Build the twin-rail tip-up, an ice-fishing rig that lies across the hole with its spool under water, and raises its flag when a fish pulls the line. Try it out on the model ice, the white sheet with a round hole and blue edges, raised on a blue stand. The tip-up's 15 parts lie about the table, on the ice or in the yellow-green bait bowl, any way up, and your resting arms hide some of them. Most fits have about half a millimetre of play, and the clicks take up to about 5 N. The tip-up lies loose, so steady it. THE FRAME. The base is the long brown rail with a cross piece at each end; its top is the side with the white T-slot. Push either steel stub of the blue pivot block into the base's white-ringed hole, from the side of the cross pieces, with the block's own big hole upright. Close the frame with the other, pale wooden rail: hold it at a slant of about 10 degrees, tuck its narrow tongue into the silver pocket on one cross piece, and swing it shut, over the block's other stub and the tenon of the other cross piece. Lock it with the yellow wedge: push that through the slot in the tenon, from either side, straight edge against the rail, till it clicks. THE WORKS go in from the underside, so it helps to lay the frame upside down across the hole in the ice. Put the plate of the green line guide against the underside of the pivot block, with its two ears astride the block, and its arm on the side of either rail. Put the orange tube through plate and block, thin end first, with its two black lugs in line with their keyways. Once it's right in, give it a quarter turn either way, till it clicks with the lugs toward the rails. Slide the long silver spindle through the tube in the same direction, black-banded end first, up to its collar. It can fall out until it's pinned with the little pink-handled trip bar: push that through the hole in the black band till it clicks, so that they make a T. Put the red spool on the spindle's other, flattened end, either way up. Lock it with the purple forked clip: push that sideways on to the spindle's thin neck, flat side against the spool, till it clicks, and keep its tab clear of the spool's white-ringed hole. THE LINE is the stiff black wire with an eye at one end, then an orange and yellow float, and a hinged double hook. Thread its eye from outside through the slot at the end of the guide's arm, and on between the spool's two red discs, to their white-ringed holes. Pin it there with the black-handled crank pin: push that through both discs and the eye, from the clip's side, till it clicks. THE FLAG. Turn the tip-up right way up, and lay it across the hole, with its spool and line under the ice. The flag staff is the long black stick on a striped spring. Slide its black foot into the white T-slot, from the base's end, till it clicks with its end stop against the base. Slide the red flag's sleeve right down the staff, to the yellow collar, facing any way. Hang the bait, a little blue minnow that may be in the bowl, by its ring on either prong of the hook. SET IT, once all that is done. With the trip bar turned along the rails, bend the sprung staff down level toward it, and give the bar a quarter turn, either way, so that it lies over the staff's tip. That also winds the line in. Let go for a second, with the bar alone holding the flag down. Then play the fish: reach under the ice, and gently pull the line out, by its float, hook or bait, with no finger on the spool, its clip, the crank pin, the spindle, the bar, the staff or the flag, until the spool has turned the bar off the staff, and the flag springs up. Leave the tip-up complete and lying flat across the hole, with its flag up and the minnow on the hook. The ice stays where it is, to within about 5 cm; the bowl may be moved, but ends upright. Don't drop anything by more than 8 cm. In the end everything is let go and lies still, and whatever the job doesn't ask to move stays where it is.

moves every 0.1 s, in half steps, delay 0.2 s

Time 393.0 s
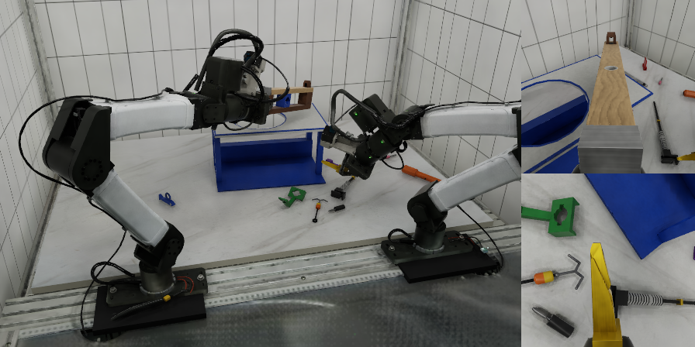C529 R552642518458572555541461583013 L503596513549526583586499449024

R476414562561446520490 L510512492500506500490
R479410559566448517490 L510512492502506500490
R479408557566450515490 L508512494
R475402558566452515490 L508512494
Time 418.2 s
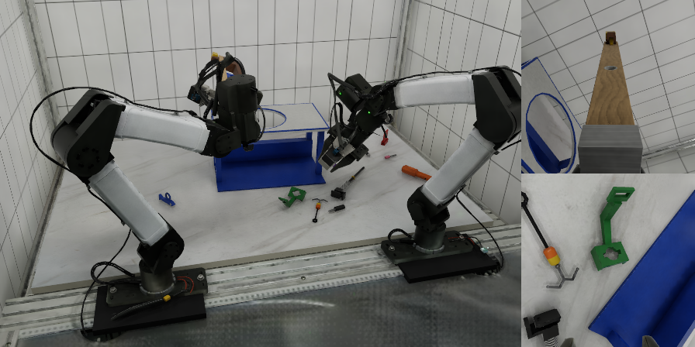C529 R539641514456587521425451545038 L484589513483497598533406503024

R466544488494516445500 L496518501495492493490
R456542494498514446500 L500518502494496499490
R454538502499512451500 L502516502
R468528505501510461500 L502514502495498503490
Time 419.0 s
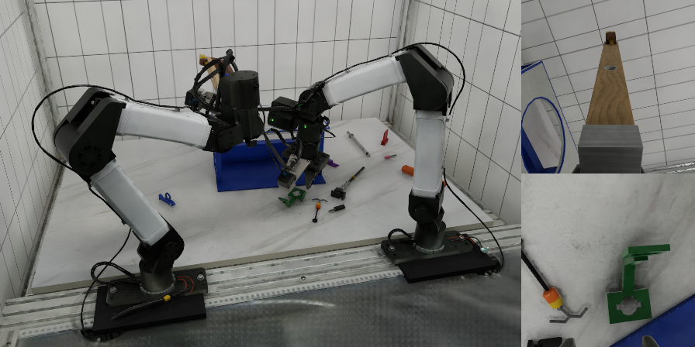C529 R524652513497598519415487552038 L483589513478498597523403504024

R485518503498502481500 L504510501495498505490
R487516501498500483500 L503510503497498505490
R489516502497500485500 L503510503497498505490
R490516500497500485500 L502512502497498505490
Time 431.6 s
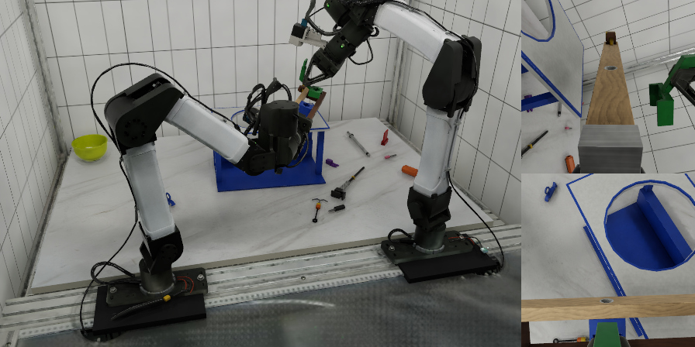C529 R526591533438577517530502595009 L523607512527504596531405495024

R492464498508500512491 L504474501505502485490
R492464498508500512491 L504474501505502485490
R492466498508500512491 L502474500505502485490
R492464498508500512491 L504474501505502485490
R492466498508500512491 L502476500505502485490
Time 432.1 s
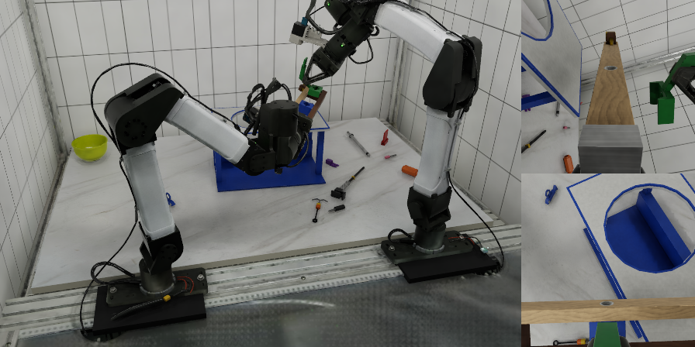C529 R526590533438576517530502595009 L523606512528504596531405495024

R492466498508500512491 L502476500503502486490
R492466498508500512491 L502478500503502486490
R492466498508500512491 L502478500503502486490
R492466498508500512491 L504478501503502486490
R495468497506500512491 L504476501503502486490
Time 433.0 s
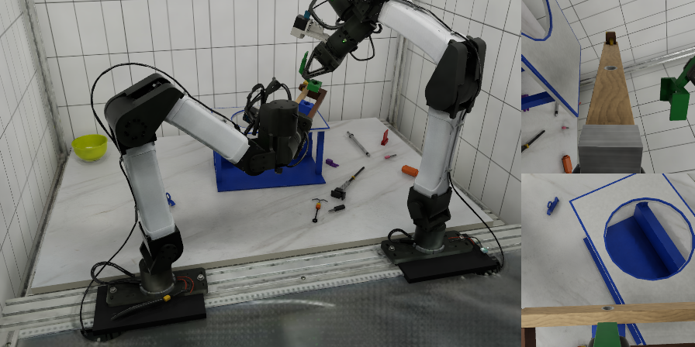C529 R526586533434573520530501595009 L523606512528503596530405494024

L504476501503502486490
L502478500503502486490
L502478500505502487490
L502478500505502489490
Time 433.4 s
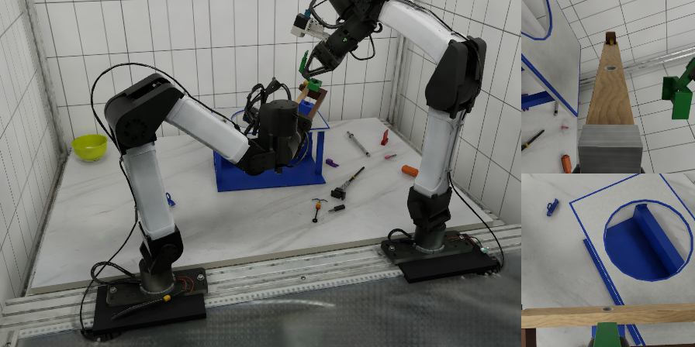C529 R526586533434572520530501595009 L523606512528503596530405495024

L502478500505502489490
L502480500505500489490
L502480500505500489490
L502480500505500489490
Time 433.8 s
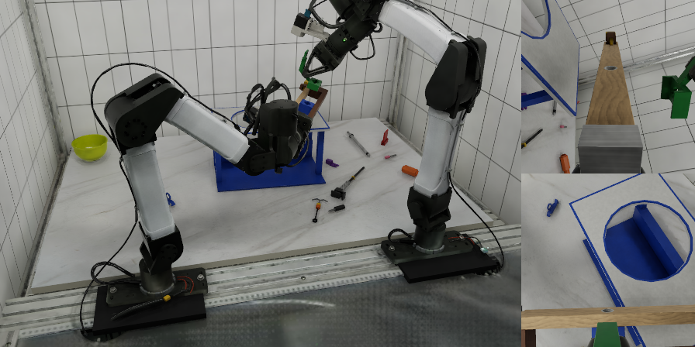C529 R526586533434572520530501595009 L523606512528503596529404494024

L500480502504500491490
L502482502504500491490
L502482502504500491490
L500482502502500490490
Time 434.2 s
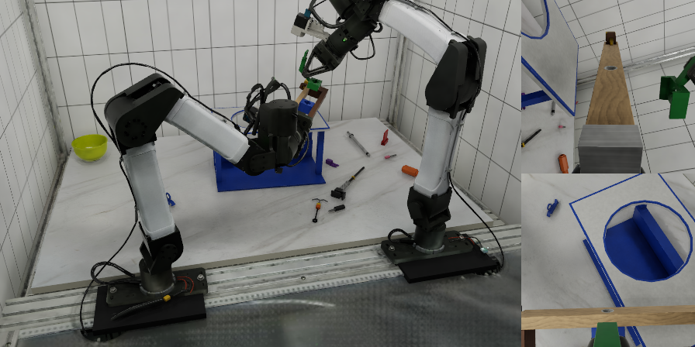C529 R526586533434572520530501595009 L523605512528502596529404494024

L500482502504500491490
L502482500504500491490
L502482500504500491490
L502482500502500490490
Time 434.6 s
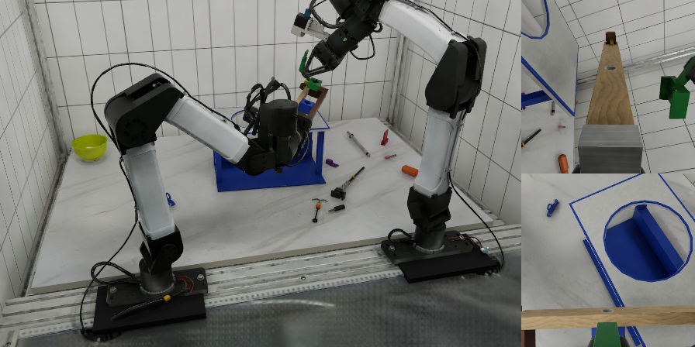C529 R525586533434572520530501595009 L523605512528502596528404494024

L500482502504500491490
L502482502504500491490
L502482502504500491490
L502482502504500491490
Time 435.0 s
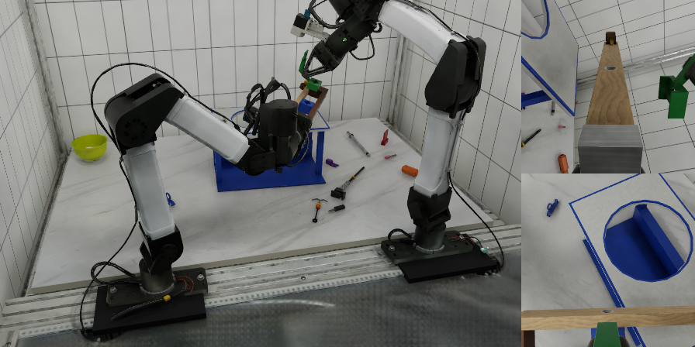C529 R525586533434572520530501595009 L523605512528502596528404494024

L502482500504500491490
L502482500504500491490
L500484500502500492490
L500486502502500492490
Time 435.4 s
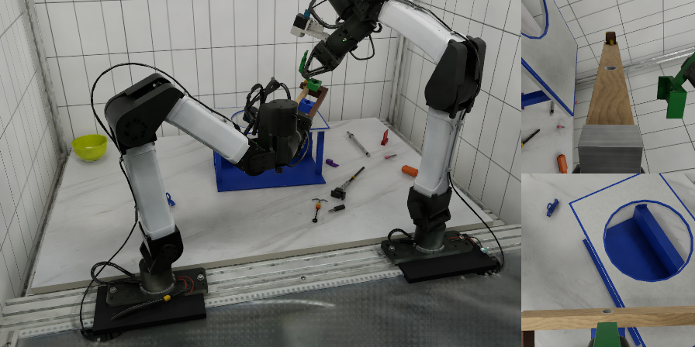C529 R525586533434572520530501595009 L523605512528502596528404493024

L500486502502500492490
L500486502501500494490
R496508501 L502486500501500494490
R496514501 L502486500501500494490
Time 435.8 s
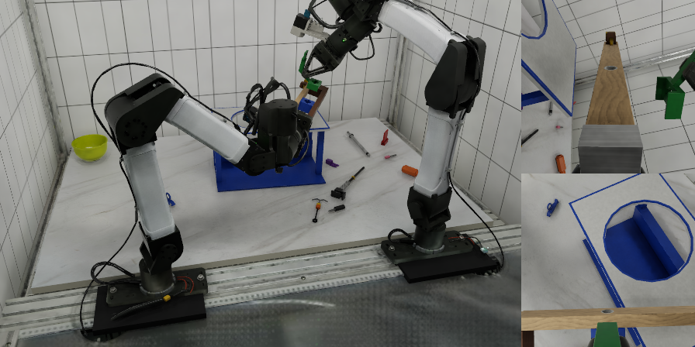C529 R525586533434572520530501595009 L523605512528502596527404493024

R493520503 L502486500501500494490
R496526501498498498491 L500486502501500494490
R496524499 L500486502501500494490
R496522499 L502486500501500494490
R497522497 L502486500501502494490
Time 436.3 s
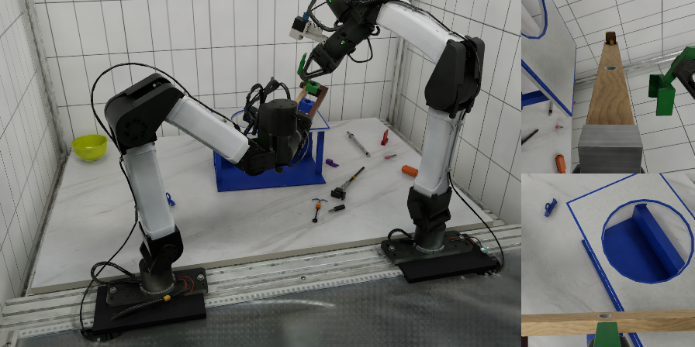C529 R525588534434572520530501595009 L523605512528502596527404493024

R497516495 L502486500501500494490
R499508494 L502486500501500494490
R499504494 L502486500501502494490
R500506492 L500486500501500494490
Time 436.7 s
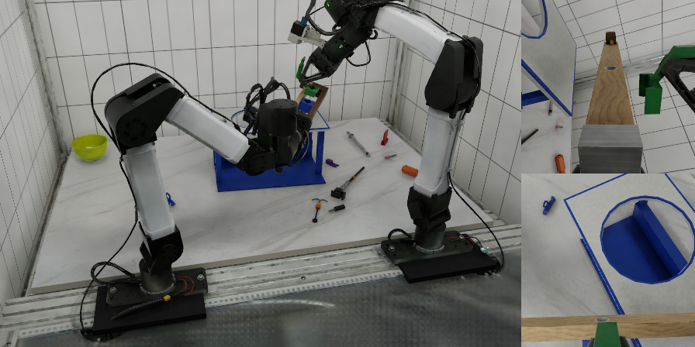C529 R524590535434573520530501595009 L523605512528502596527404494024

R502506490 L502486500501500494490
R500506490 L502486500503500495490
R502506490 L500486502
R502506490 L500486502
R502506490 L502486500
R502506490 L502488500
R502506490 L502488500
R502504490 L500488502
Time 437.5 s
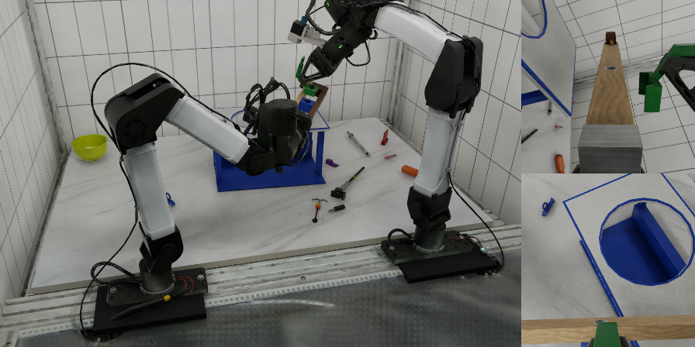C529 R524590535434573520530501595009 L523605512529501596527404493024

R502498492 L500488502
R501494494 L500488502
R501494496 L502488500
R501494496 L502488500
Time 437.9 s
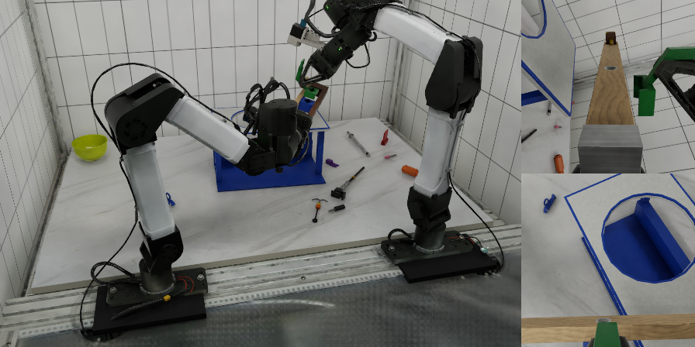C529 R524592534435573519530502595009 L523605512529501596526404493024

R501494496 L500488500
R501494496 L500488502
R501494496 L500488502
R501494496 L500488502
R503494497 L502488500
L502488500
L502490500
L500490502
R500504502 L500490500
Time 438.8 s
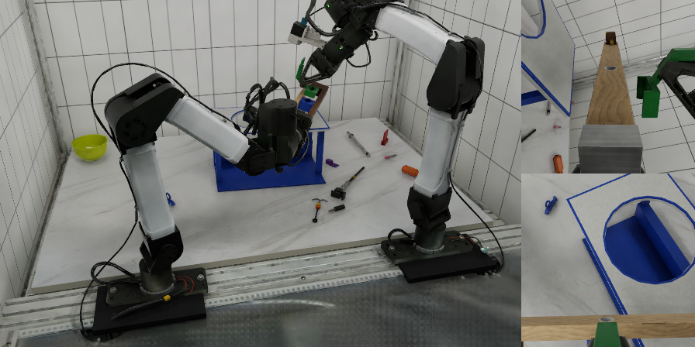C529 R524590534434573520530501596009 L523604512529501596526404493024

L500492500
L502492500
L500492502
L500492500
L502492500
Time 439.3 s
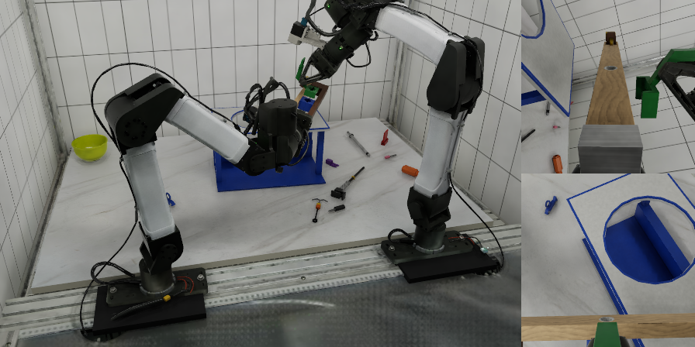C529 R524591534434573520530501596009 L523604512529501596526404493024

L502492500
L500492502
L500492502
L500492500
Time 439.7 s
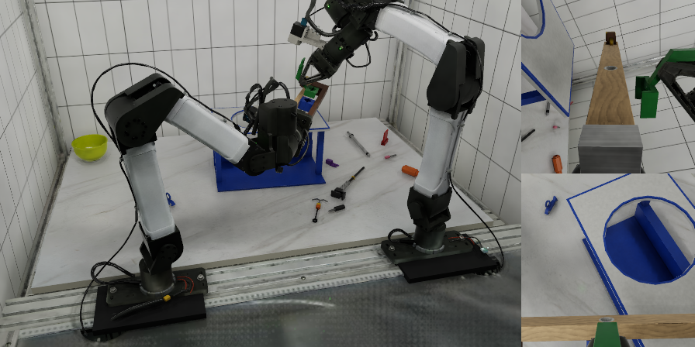C529 R524591534434573520530501596009 L523604512529501596526404493024

L502492500
L502492500
R500506502 L500492502
R498512502 L500492502
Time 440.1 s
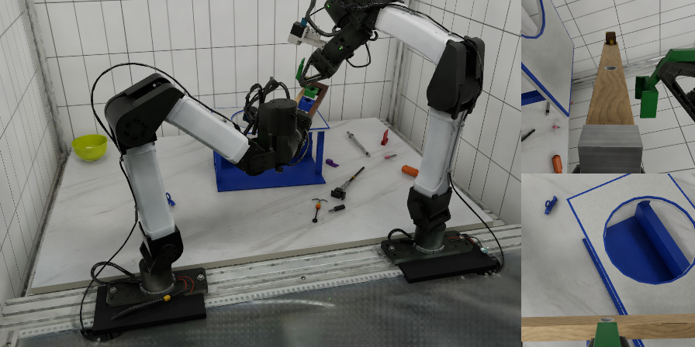C529 R524591534434573519530501596009 L523604512529501596526404493024

R498512502 L500492500
R495512503 L502492500
R495508503 L502492500
R497506503 L500492500
L500492500
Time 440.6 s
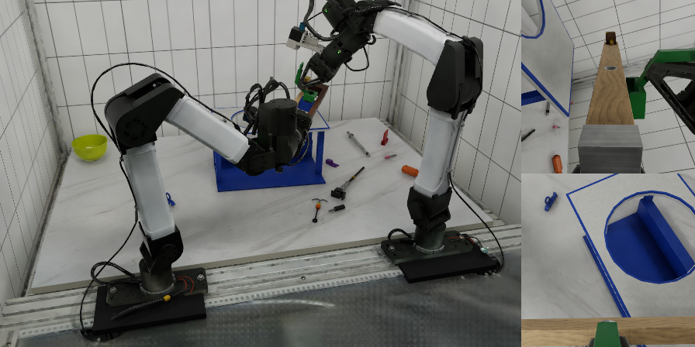C529 R523594534435573518529502596009 L523604512529501596526404493024

R500490502 L500492502
R502488500 L500492502
R502490498 L500492500
R502490498 L502492500
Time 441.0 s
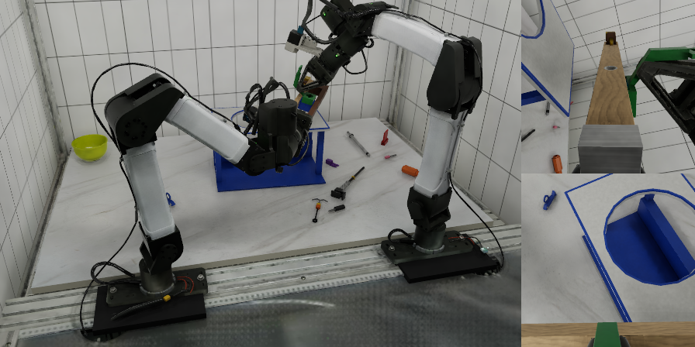C529 R522595534435574518529502596009 L523604512529501596526404493024

R502490498 L502492500
R502492498 L500492500
R504492501 L500492500
R504492499 L500492502
R504492499 L500492502
R504492499 L500492500
R504492499 L502492500
R504492499 L502492500
R504492501 L500492500
R502496500 L500492500
L500492502
L500492502
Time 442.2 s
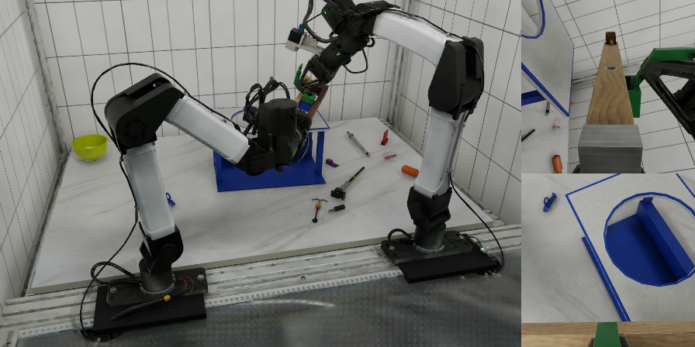C529 R523594534434573519529501596009 L523604512529501596526404493024

L500492500
L502492500
L502492500
L500492500
L500492500
L500492502
L500492502
L500492500
L502492500
L502492500
L500492500
L500492500
L500492502
R500504502 L500492502
R498510502 L500492500
R495516503 L502492500
R496516501 L502492500
R498510502 L500492500
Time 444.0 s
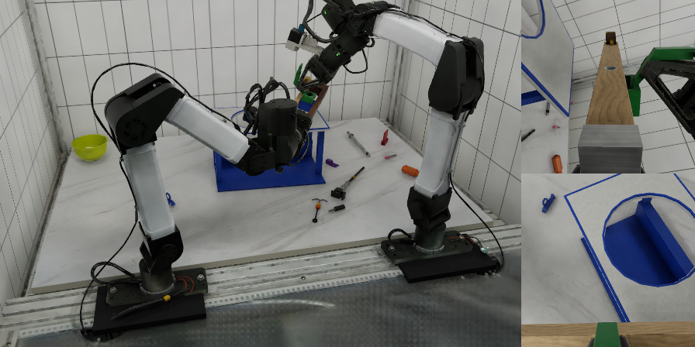C529 R523595534434573520529501596009 L523604512529501596526404493024

R498506502 L500490500
R498504500 L500490500
R498504500 L500490502
R498504500 L500490502
R498504500 L500490500
R498504500 L500490500
R498504500 L500490500
L500490500
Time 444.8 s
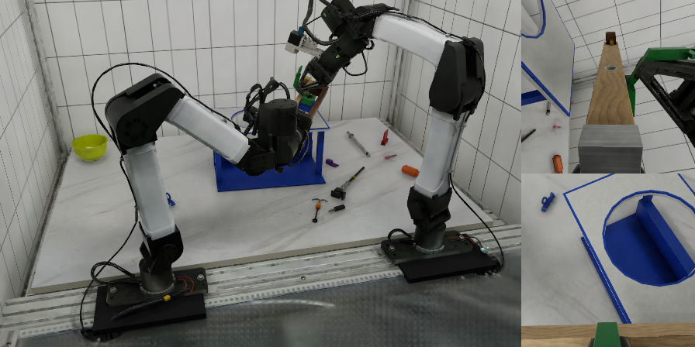C529 R522596534434573520530501596009 L523604512529501596526404493024

L500490500
L500490500
L500490502
L500490500
L500490500
L500490500
L500490500
L500490500
L500490500
L500490502
L500492500
L500492500
L500492500
L500492500
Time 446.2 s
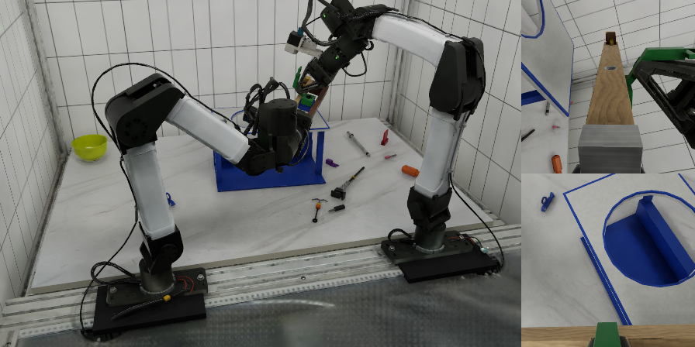C529 R522596534434573520529501596009 L523604512529500596525404493024

L500492500
L500492500
R500502500498500500517 L500492500
R500502500498500500517 L500494500
R500500500498500500514 L500494500
L500494500
L500494500
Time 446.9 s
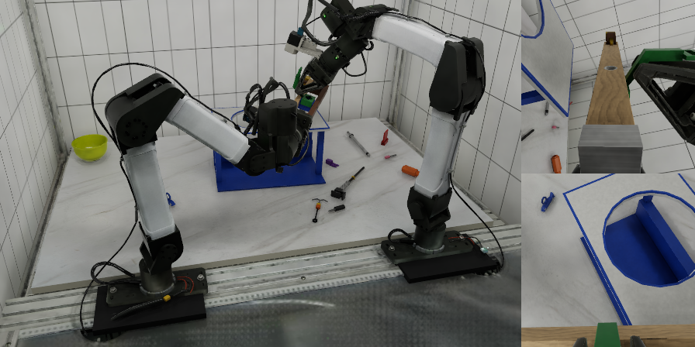C529 R522596534434573520529501596025 L523604512529500596525404493024

L500494500
L500494500
L500494500
R509490498 L500494500
R518480494500500500500 L500496500
R525472491 L500496500
R529472488 L500496500
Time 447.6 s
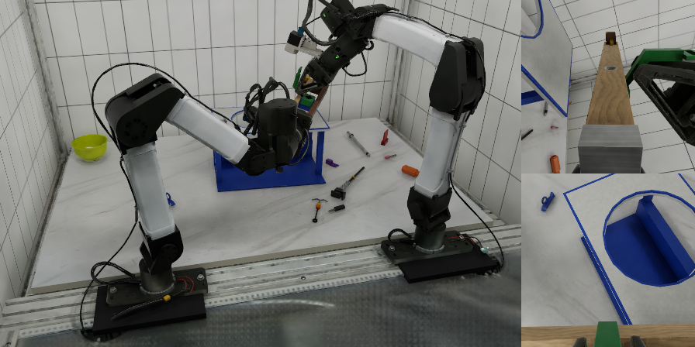C529 R522595534434573520529501596025 L523604512529500596525403493024

R534468487 L500496500
R535464481 L500496500
R525470479 L500496500
R517478479500494502500 L500496500
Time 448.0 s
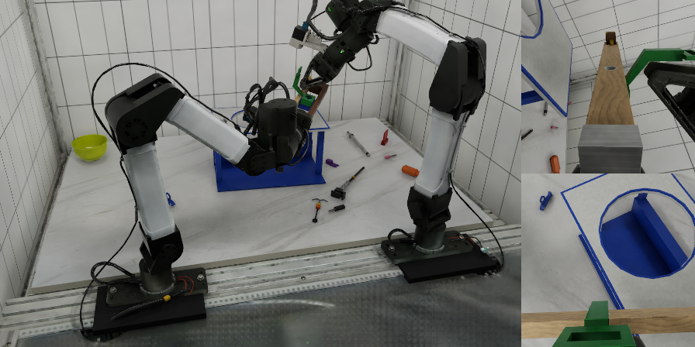C529 R526592534435573521531501595025 L523604512529500596525403493024

R508486481500494502500 L500496500
R505490487
R505490489
R504488491
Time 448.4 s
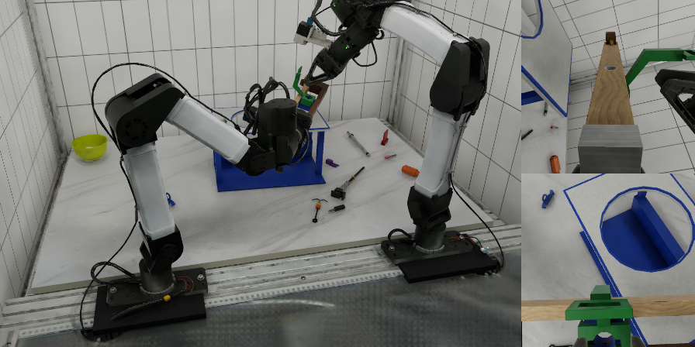C529 R528590533436574520531501595025 L523604512529500596525403492024

R504488491
R504488491
R504488491
R504488491
R504488491
R502488492
R502488492
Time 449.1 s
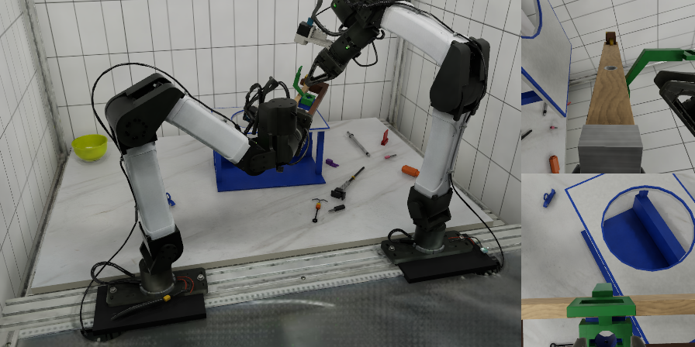C529 R528590533435574520530501595025 L523604512529500596525403492024

R502490492
R504490493
R504490493
R502490492
R504490493
R504490493
R504490493
R502490492
R502490492
R501492494
R501492496
R501494496
R501494496
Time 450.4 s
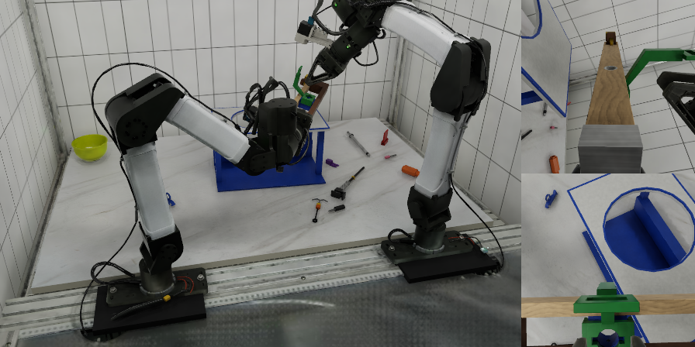C529 R528590532435573520530501595025 L523603512529500596525403492024

R501494496
R501494496
R520482494500500500500
R537470490498500498500
R563470494497504487500
R577482493491506477500
R583518506487508468507
R583552523482512461507
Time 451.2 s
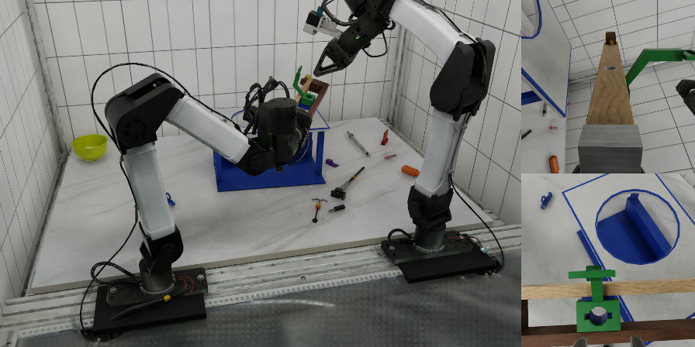C529 R536581532436573524533497594025 L523603512529500596525403492024

R579570532483512459500
R575568541486512462505
R573562547492512463505
R573560551493512466500
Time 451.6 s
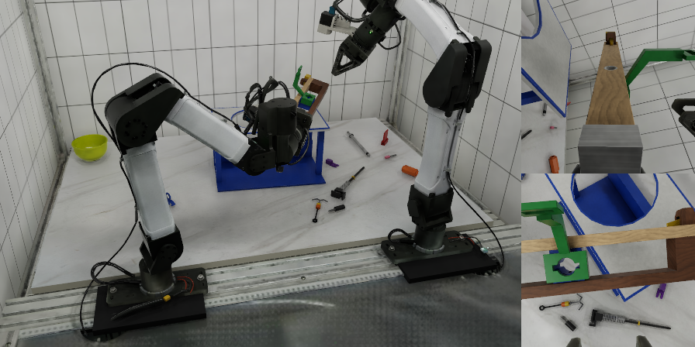C529 R548586537450583524540498592033 L523603512529500596525403492024

R553548539496506472500
R552554534492506474505
R556560533488508471505
R567574538485512468500
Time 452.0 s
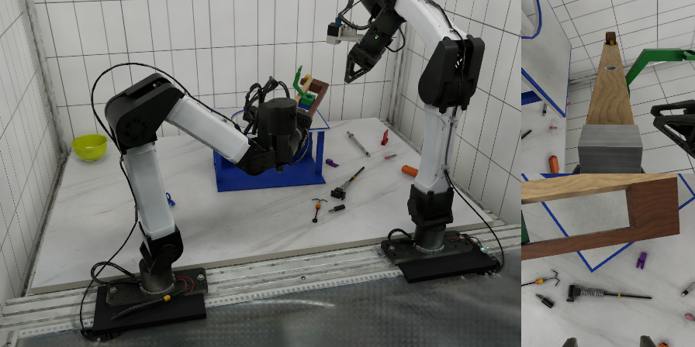C529 R556592544461589525544493590038 L523603512529500596525403492024

R553566528486510472500
R553572520482508471505
R557576519480508471505
R563582520476510470500
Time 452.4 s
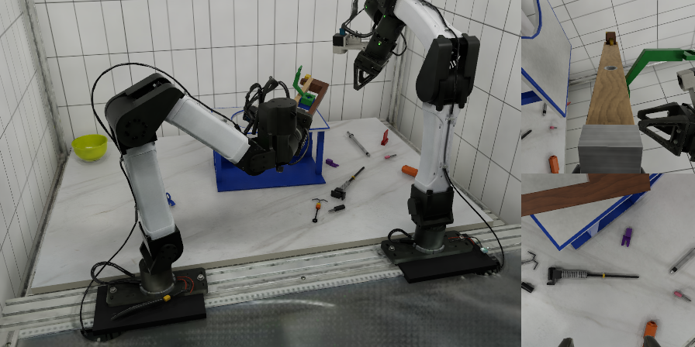C529 R564599548473593524548492587042 L523603512529500596525403492024

R569590520473512467500
R573590514473512465500
R566580507474510468500
R566580507474510468507
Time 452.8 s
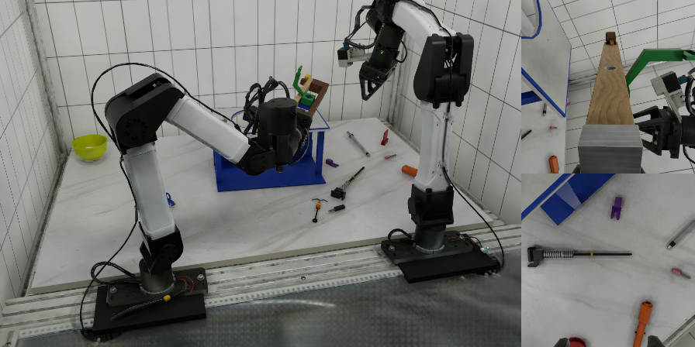C529 R573609552486598516553494585044 L523603512529500596525403492024

R567582511473510467507
R556574506474508472500
R558578507472508471500
R561582503470508471500
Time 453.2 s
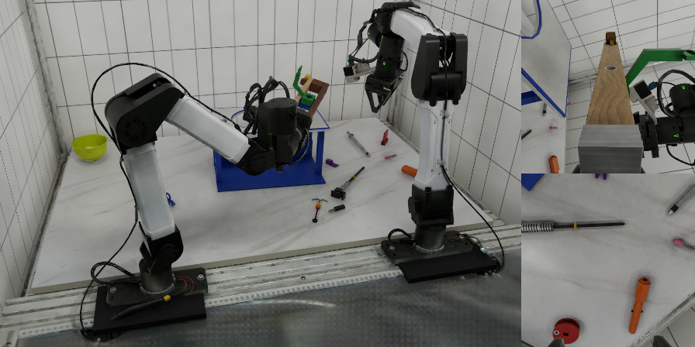C529 R581618554499600507557495582051 L523603512529500596525403492024

R553570502475508474500
R558576497471508473500
R561576495470508471500
R563576494470510471500
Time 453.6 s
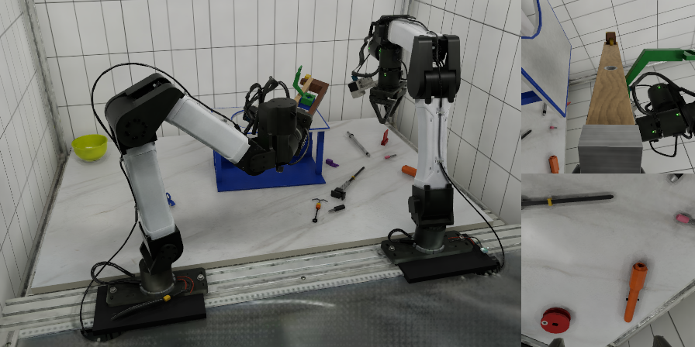C529 R587625556508600499559496581051 L523603512529500596525403492024

R562586498466510470500
R559590501466510470500
R556588504468508470500
R547578509473508473500
